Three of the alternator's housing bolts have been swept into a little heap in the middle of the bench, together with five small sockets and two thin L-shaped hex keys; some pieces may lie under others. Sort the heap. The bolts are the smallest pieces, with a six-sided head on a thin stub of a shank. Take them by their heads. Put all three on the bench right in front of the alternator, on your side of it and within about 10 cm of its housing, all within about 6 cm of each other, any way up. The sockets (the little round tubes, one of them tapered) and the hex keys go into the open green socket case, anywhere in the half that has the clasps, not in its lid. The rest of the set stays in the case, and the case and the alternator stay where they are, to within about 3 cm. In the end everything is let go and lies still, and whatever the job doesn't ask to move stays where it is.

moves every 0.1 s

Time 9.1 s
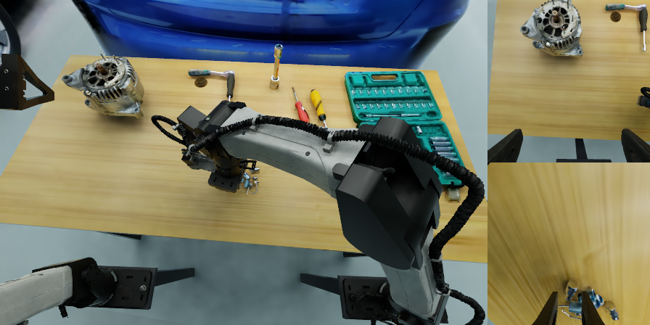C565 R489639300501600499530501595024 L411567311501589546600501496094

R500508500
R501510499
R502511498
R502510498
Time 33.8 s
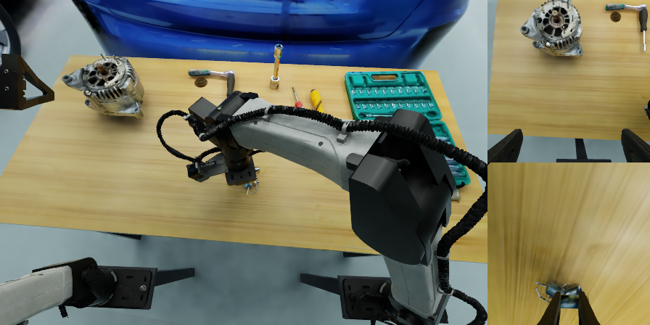C565 R495636303502600498481502598018 L411567311501589546600501496094

R543452506501511501500
R548461506501512501500
R550470503501512501500
R548477502500511500500
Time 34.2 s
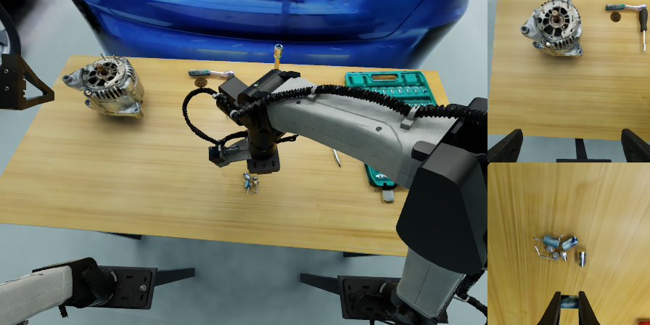C565 R509629306503600498493502600018 L411567311501589546600501496094

R547480503501511501500
R544480507503511502500
R543480508504511503500
R540480511505510504500
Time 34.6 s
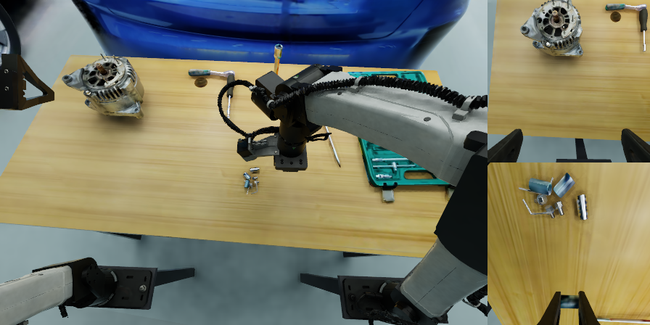C565 R525629306504600495507505600018 L411567311501589546600501496094

R540481512505510504500
R540482511505509503500
R540483510505508503500
R540483510506507503500
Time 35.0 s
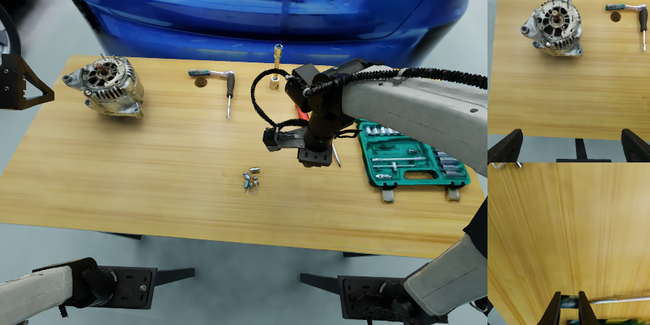C565 R538628309503600494520505598018 L411567311501589546600501496094

R540483510506507503500
R541483511506507503500
R541483511506507502500
R541484510506507502500
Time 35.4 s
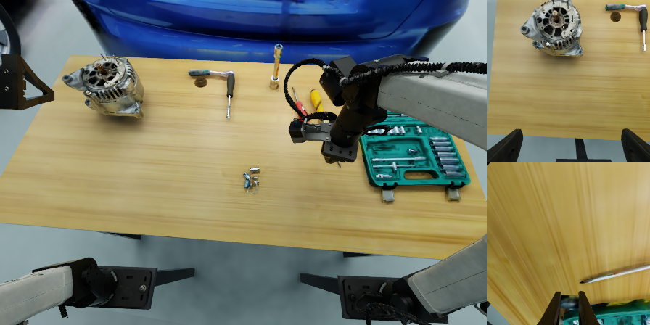C565 R552628311502600494532505595018 L411567311501589546600501496094

R541484509505507502500
R541484509505507501500
R541484510505508501500
R541485509505508501500
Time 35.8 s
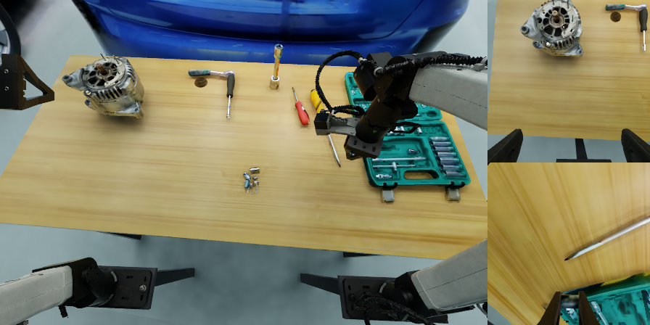C565 R566628314501600494544505590018 L411567311501589546600501496094

R542484510506508501500
R542484511506508500500
R542485512506507500500
R542485514506507500500
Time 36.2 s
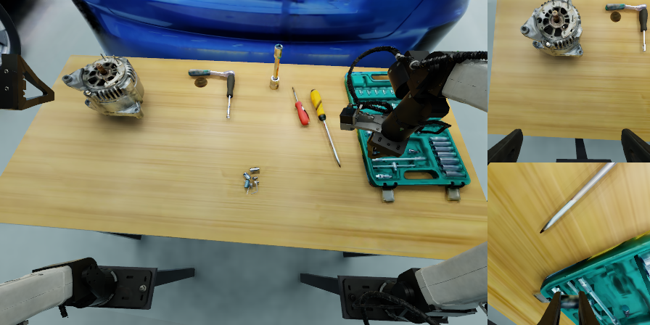C565 R579628314500600494555505583018 L411567311501589546600501496094

R542485517506507500500
R543488518505508500500
R543493516503508500500
R542498513502508500500
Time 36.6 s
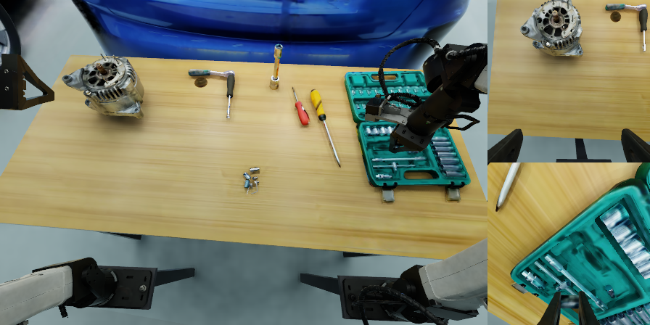C565 R593628318500600497565502576018 L411567311501589546600501496094

R541499512502508500500
R528497510503504499500
R522501510503504499500
R518505511504504499500
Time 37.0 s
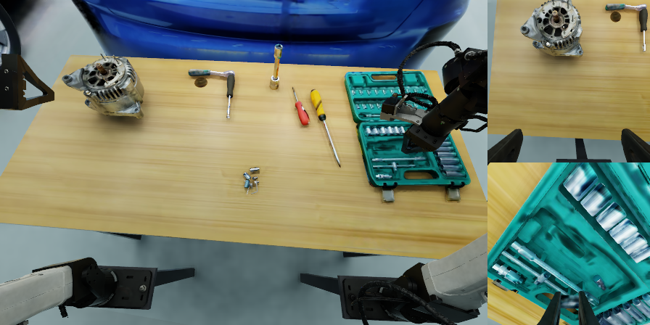C565 R602631319499600496571503570018 L411567311501589546600501496094

R518509512504505499500
R513510511504505499500
R507508510504505499500
R501506509503505499500
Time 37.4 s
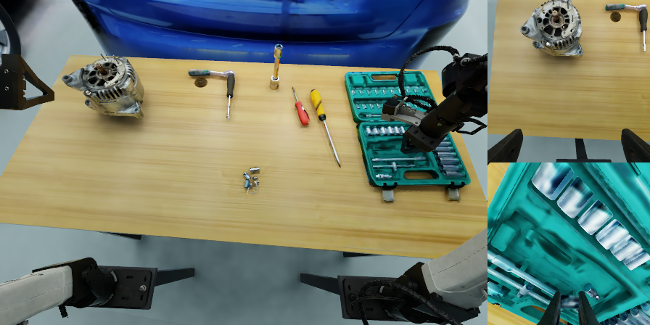C565 R605635321500600498574502567018 L411567311501589546600501496094

R499507505502505500500
R498507503501504500500
R496507502501504500500
R495507503501503500500
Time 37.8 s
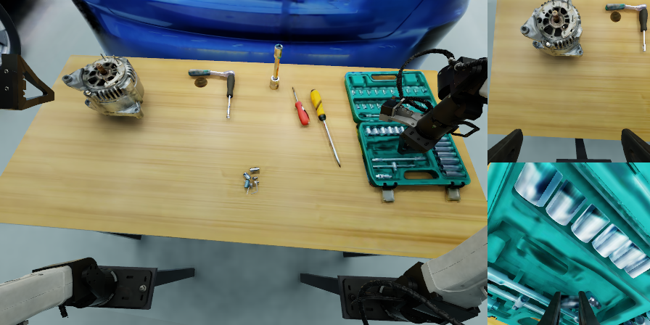C565 R604638322500600498577501564018 L411567311501589546600501496094

R495506503501503500500
R497504503
R499501502
R499499502
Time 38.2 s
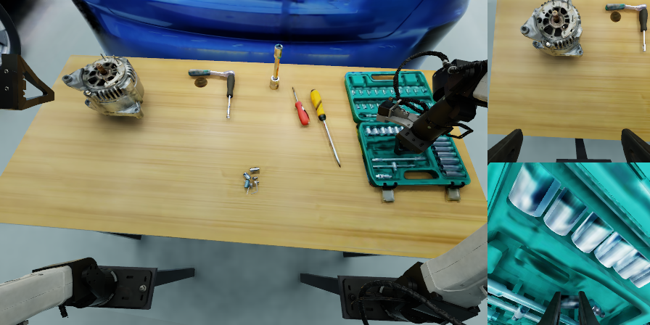C565 R604639322500600498578501562018 L411567311501589546600501496094

hold
hold
hold
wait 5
R500499500500500500514
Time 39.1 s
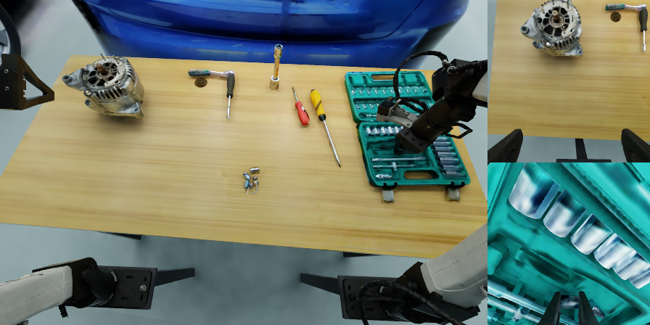C565 R604639322500600499579501562021 L411567311501589546600501496094

R500499500500500500509
hold
hold
hold
